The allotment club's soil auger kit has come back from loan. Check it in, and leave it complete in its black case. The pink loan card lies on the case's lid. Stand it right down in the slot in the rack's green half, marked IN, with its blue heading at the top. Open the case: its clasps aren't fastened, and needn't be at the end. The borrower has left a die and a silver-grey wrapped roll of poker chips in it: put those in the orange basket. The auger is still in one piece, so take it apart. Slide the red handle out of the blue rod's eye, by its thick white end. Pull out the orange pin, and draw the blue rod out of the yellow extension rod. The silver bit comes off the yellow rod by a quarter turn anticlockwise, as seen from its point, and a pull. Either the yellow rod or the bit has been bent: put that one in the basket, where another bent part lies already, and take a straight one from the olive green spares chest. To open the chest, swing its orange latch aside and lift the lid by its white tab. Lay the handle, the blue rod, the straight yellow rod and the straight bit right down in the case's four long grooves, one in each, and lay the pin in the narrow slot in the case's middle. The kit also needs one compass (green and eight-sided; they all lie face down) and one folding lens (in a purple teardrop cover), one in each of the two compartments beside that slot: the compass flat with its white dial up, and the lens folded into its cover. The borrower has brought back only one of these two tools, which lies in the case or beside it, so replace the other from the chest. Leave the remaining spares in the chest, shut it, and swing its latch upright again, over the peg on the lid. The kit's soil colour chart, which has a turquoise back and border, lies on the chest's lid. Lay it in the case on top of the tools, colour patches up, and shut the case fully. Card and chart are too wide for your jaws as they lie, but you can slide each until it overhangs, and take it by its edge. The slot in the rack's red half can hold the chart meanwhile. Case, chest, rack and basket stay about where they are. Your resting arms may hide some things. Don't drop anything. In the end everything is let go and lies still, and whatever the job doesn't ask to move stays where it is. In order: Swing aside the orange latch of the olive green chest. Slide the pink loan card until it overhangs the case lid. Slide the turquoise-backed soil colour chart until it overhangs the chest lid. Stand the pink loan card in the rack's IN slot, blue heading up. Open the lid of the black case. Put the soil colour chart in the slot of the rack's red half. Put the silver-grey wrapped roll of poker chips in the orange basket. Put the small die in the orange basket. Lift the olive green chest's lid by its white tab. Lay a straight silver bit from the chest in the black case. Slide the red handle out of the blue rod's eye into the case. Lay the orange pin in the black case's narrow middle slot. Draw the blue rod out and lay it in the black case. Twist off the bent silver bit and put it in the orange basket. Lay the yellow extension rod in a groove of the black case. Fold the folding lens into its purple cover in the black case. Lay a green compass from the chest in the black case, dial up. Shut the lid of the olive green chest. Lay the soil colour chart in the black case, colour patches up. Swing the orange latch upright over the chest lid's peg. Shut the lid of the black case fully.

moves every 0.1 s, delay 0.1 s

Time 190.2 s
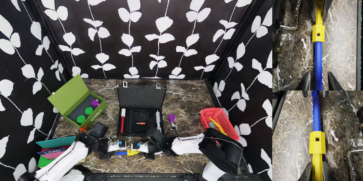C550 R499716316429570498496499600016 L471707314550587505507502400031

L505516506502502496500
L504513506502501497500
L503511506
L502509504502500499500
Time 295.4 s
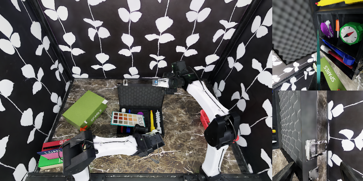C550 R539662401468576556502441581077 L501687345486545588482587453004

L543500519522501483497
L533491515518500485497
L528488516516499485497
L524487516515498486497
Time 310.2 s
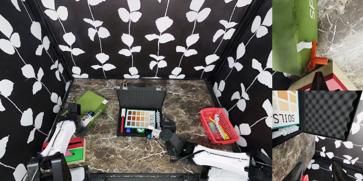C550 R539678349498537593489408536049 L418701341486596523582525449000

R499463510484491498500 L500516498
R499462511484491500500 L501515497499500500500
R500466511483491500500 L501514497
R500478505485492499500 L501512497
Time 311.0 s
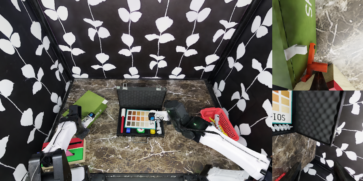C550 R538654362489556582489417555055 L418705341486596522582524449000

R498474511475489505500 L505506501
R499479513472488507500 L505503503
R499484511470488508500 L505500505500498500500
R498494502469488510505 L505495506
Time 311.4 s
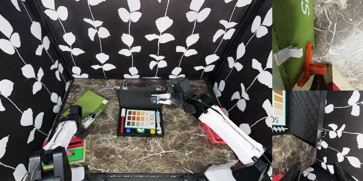C550 R539643373481568571491427568055 L418706341486597520583522449000

R496499494467488511505 L506493505500498500500
R495504493468488514500 L506493504
R495504496469489516500 L506493506
R496510503473492518500 L507494508
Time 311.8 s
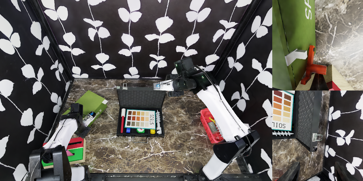C550 R538640380469580551494444583059 L419704342486597519584522450000

R496514507476494518500 L508494510
R496513499481495515500 L507496510
R495512498485496514500 L508496511503501500500
R495509496488496514500 L508497512504501499500
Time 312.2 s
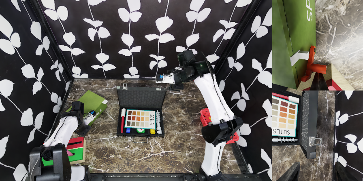C550 R539646387459583538498457590059 L419703342485597517584522450000

R496507499490497513500 L509497513504501499500
R497508502491498512500 L509497514504501498500
R496506500493498510500 L509498513505501498500
R496502499494498509500 L509498514505501498500
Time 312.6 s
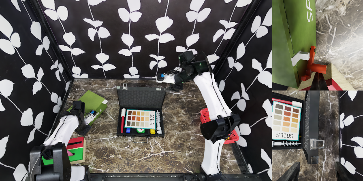C550 R538650389452582531500465593059 L420702343484597515583522449000

R497501498495499509500 L510498515505501498500
R498503499494499509500 L510498516505502498500
R499505499493499508500 L511498517506502498500
R499506499493499508500 L511498517506502498500
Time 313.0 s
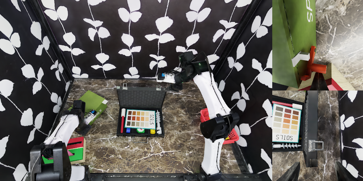C550 R538651390449581530501466594059 L420702343483597514583522449000

R498504498494499507500 L511498518507502497500
R499500496495499506500 L511499517507502497500
R500499494495500505500 L511499517507502497500
R500499494495500504500 L511499517507502497500
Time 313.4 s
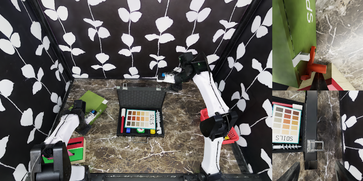C550 R538653391448581528501468595059 L420702343482597514583522449000

R500499494495500504500 L511499517507502497500
R500499494496500504500 L510499516506502497500
R500498494496500505500 L505499510504500498500
R500498494496500505500 L500499503
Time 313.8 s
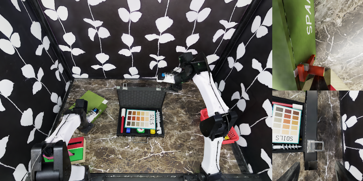C550 R538654391448581528501468595059 L423702347485597519582523448000

R500498494496500504500 L500499503
R500498494496500503500 L500499503
R499499494497499502500 L500499503
R499498496 L500499503
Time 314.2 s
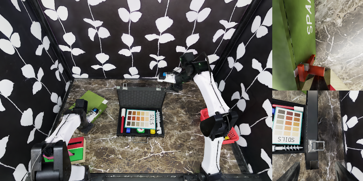C550 R538653390445580525503471596059 L423702346485597519583523449000

R500498499 L500499502
L500499502
L500499502
L500499502
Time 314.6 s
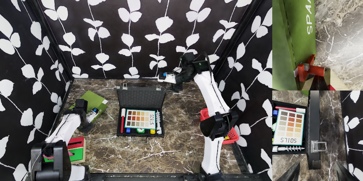C550 R538653389444579525503472596059 L423702346485597519583523449000

R500502501 L500499502
R500502501 L500499502
L500499502
L500499502
L500499502
R499507507503500500500 L498496499
R498513512506500500500 L496493496
R498521512506500500500 L497481492500500500500
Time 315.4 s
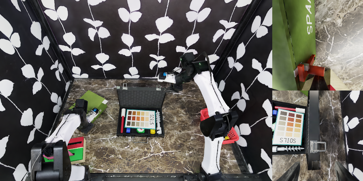C550 R538657390445580524503473596059 L423702346485597519583523449000

R499517509507500501500 L499470489499501499500
R500508505508500501494 L502461484497501500519
R501503502508500501494 L503462475493500500519
R502495499507500501500 L503475463488499502535
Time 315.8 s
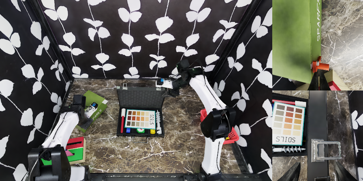C550 R538668391445581521502476597056 L424691352488595529583526451011

R502490497505500500500 L503484459485498503522
R502485498509501499492 L503488461486498503531
R502483497512502499492 L501488464487498504520
R502483492515503497495 L498490467489498504521
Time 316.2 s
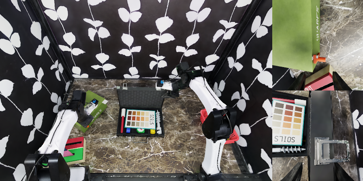C550 R538671390445581523503475597047 L427683350490595529583524450058

R501482491518504495500 L497492468489498504512
R501482488523507493500 L494497470490498505507
R500483485526508491500 L493501472490499505500
R500485480529510490500 L492503472490499505500
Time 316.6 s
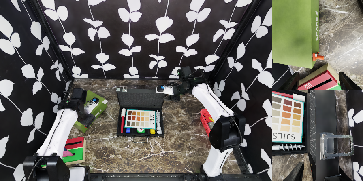C550 R540671385450580533504464593046 L429680350490595529583524450069

R501487480530512489500 L491504472490499505500
R503490479531514490500 L491504472490499505500
R504491480531515491500 L492504472490499505500
R506492481532516492500 L492504472490499505500
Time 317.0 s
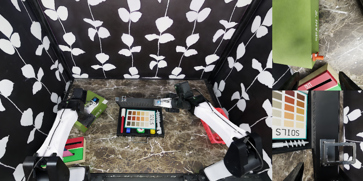C550 R539674372462577552502445583046 L429679350490595529583524450069

R507491482532518493500 L492504474490499505500
R508491483533519495500 L494506477490499504500
R509491484533520497500 L496507481491499503500
R508490486534520500500 L498506486493500501500
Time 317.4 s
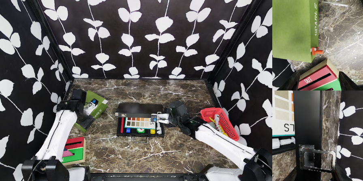C550 R538682358477566572499426568046 L427679345487596524583524450069

R507488486535520503500 L499505491496500500500
R504491488533518505500 L500504495
R502493489530517506500 L500503498
R501496492528516507500
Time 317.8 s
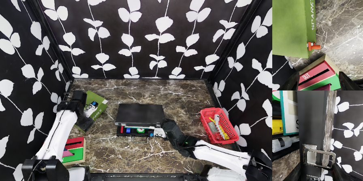C550 R538690350486552584497415552046 L427680343486597520583523449069

R500499493525514507500
R502491498521512509500 L500499502
R502485501520512511500 L501499502
R501481502520512512500 L501500502
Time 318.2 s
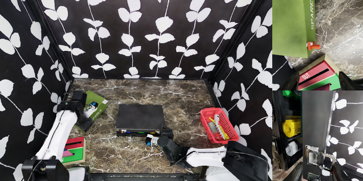C550 R538699346494540592494408539046 L427680343486597520583523449069

R501486501520511511500 L500500502
R501488500519511511500 L500499502
R501487500517509510500 L500499502
R501484500515508510500 L500499502
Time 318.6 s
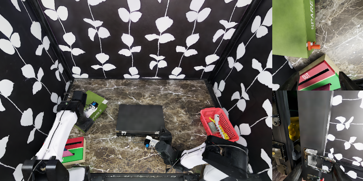C550 R537703345498531595495405531046 L427681343486597520583523449069

R502483500513507509500
R502484499511506509500
R502486499510506508500
R502488498507504506500
